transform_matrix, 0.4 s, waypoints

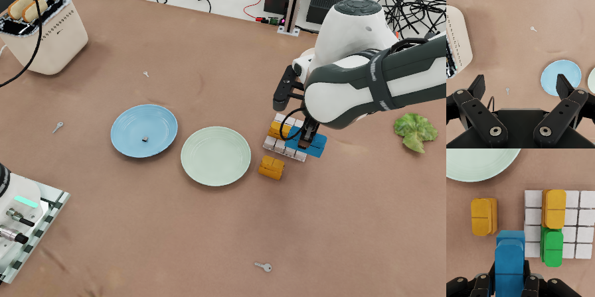R 365 -141 118, -2 -1 -100, 99 -10 -2, 32. L 549 496 457, 0 0 -100, -9 -100 0, 88. Camera -98 -70 719, 52 17 -84, 31 -95 0
right matrix: 0.103 0.994 -0.021 0.365 0.995 -0.104 -0.007 -0.141 -0.009 -0.020 -1.000 0.118; gripper: 0.032
left matrix: 0.996 -0.087 0.005 0.549 -0.087 -0.996 -0.005 0.496 0.005 0.004 -1.000 0.457; gripper: 0.088

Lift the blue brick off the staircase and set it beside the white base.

right matrix: 0.104 0.995 -0.003 0.319 0.995 -0.104 -0.005 -0.171 -0.005 -0.003 -1.000 0.104; gripper: 0.001
